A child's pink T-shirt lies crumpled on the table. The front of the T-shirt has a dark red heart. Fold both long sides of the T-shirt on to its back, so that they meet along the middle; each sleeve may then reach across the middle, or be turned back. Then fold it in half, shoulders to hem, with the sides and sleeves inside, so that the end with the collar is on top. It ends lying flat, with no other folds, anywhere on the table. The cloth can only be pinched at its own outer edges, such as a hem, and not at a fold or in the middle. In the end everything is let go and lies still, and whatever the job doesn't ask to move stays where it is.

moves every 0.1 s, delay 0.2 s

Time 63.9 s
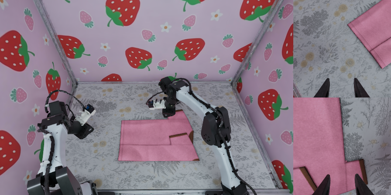C550 R531712388484598508503492600039 L434687355530584544584499445040

R497508494494496501500 L503497501501500497500
R500505492494497501500 L502498501
R499505493495498501500
R499505494495498502500
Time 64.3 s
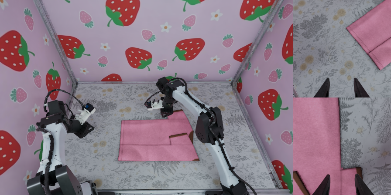C550 R529715390485599505498495600039 L434685356533583545583498444040

R499505494495498502500
R499505495496498501500
R498505496497499501500
R499504497
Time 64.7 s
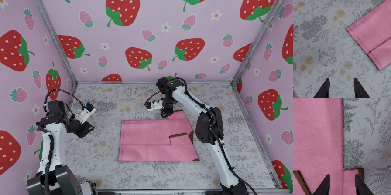C550 R529715389483599503497497600039 L435685356534582546583497444040

R500502499
hold
hold
hold
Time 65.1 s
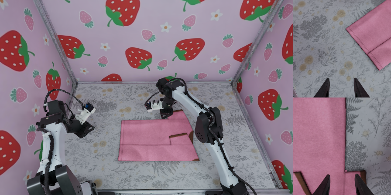C550 R528716388483598501496499600039 L435685356534582546583497444040

R499508500
R497514500499500499500
R494526500
R492536501499501498500
R493536501
R493531501
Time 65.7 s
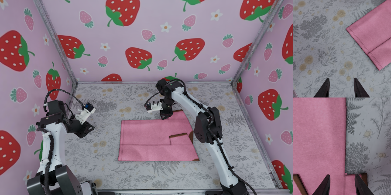C550 R528720389483599499496500600039 L435685356534582546583497444040

R495521502
R497513505
R498508505
R499506503
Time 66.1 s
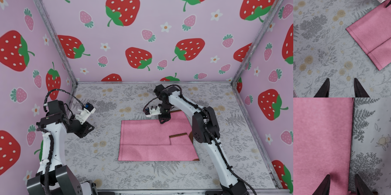C550 R527729388484599498495502600039 L435685356534582546583497444040

R500506501
R501505500
R501505500
R501505500
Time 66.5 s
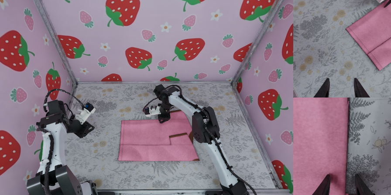C550 R526729389483599499495500600039 L435685356534582546583497444040

R501504500
R501504499
R502504499
R502502498499500499461
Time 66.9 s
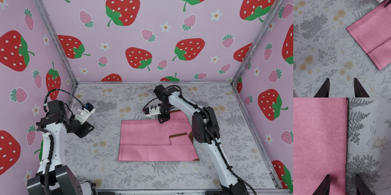C550 R526730389483599499497500600040 L434685356534582546583497444040

R502499499499500499461
R501500503501500499480
R502500501500499499490
R502500501500499499490
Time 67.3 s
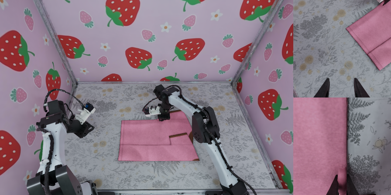C550 R526730388483599499497500600011 L434685356533583545583497444040

R502500501500499499490
hold
hold
hold
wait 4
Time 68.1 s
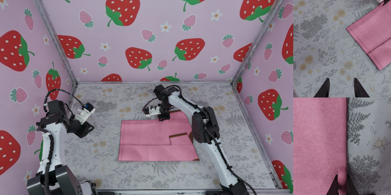C550 R526730389483599499497501600011 L434685356533583545583497444040

R500491498502500500490
R500483497504500500490
R501462494509501500490
R501441490513501500490
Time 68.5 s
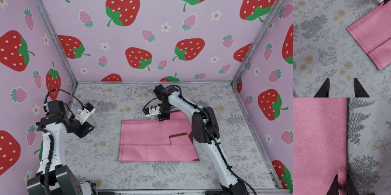C550 R526730389483599499496500600011 L434685356533583545583497444040

R499420485518500501490
R494404486523501505490
R494402478526501506490
R495408473526502506490
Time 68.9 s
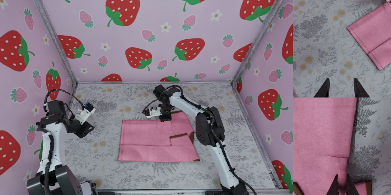C550 R528720384488599506494493600011 L434685356533583546583497444040

R497417468527502506490
R497422466528503506490
R499432460529503507490
R499438456531504508490
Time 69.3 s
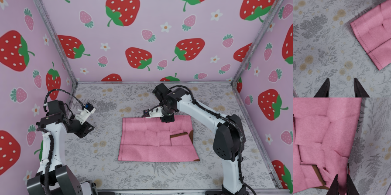C550 R527697371487596525491474596011 L434685356533583546583497444040

R500458454532505509490
R499474456533505510490
R499500470531506511490
R497517483529507512490
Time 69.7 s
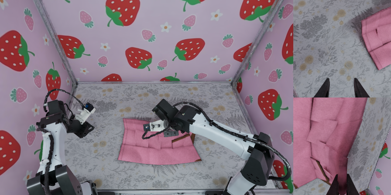C550 R527687352486588546486452587011 L434685356533583546583497444040

R495532500524508514490
R492537510521508515490
R487535518519507517490
R483536522517505517490
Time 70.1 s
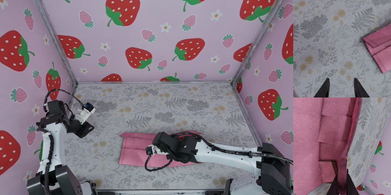C550 R531702341489578561481438576011 L434685356533582546583497444040

R482525521514504517490
R481511520513503517490
R482496514509501516490
R488492509506501512490
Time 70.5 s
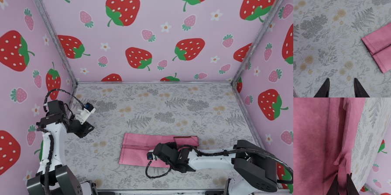C550 R531719344489571570486430570011 L434685356533582546583497444040

R492490506504501509490
R494490505503501508490
R494491505503501508490
R495491505503501507490
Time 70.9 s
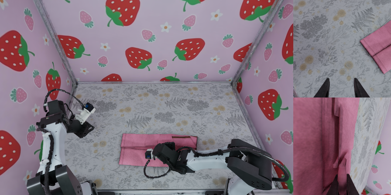C550 R528720346485567572490426567011 L434685356533582546583497444040

R495491504503501507490
R495491503502501506490
R496492502502501505490
R497492502501501504490
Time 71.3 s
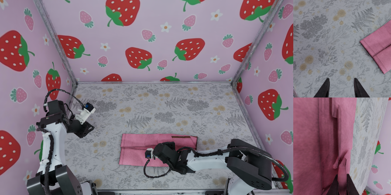C550 R528720347484566573492425566011 L434685356533582546583497444040

R498493501501500503490
R499495501
R499498500
hold
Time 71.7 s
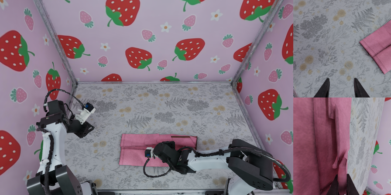C550 R527718347482564574495424565011 L434685356533582546583497444040

hold
hold
hold
hold
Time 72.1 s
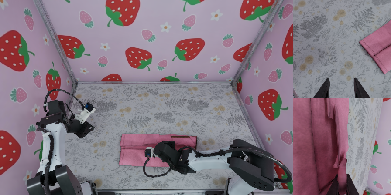C550 R527718347481564575495424564011 L434685356533582546583497444040

hold
R500501499500500500514 L500500499500500500470
R500501500500500500512 L500500499500500500470
R500501500500500500510 L500500500500500500485
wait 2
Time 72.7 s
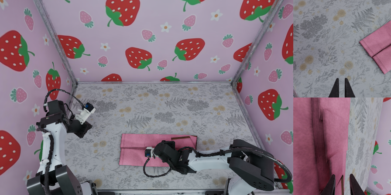C550 R527718347481564574495424564023 L434685356533582546583497444010

hold
R501499498
R502498496
R503493492 L506505499498504501500
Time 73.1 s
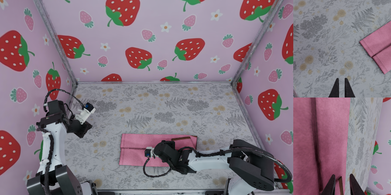C550 R527718347481564574496424564023 L434685356533582546583497444010

R504488488 L513510499497507503500
R506477485499502500500 L528523497494516507500
R508471483498504500500 L541534496491524510500
R512471486494510504500 L553549493488532515500
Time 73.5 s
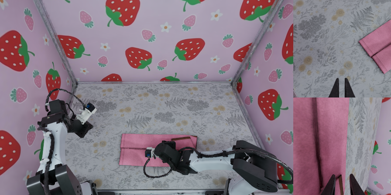C550 R527717346480564574496424565023 L435685356534583544582497443010

R513471489491516508500 L558560490487537518500
R518485491485525513500 L560563489488540522500
R522499490480532517500 L558562491490541523500
R524512489476537520500 L548557493493537522500
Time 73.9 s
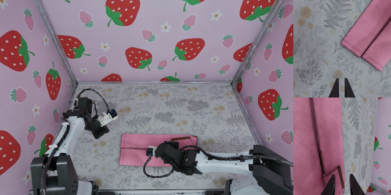C550 R528708341481567572508428569023 L457699356535591521555498416010

R525516490475541521500 L540551496496532520500
R523517490476544522500 L524538502500523515500
R520517490476546521500 L515530504502516511500
R519519489476547520500 L504524503502509507500
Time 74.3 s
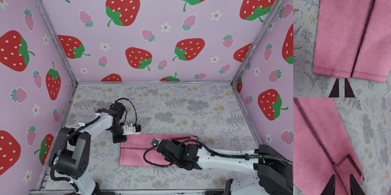C550 R535710339490578562546448572023 L476718353520598499517495402010

R519519489476548518500 L498520501501505505500
R519518488477549516500 L497516498500503503500
R518517487478550515500 L496514494499502503500
R517517487479550513500 L496513490497502503500
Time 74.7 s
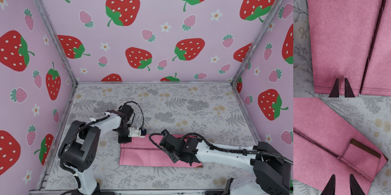C550 R540715337497588547583476550023 L480724356515599501508499400010

R517516487479551511500 L495511489496502503500
R515517488481546508500 L495510488496501503500
R513517488483541506500 L495509487496501503500
R510518488486530503500 L495509487496501503500
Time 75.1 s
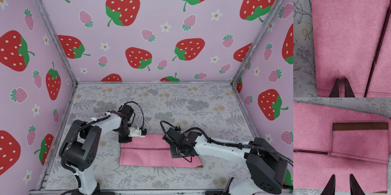C550 R544719335502595532599494512023 L480725357515599502508501400010

R508519490489522502500 L494509487495501504500
R506519491492513500500 L495507489496501503500
R505520492494507498500 L497505492497501502500
R505518492495503497500 L497505492497501502500
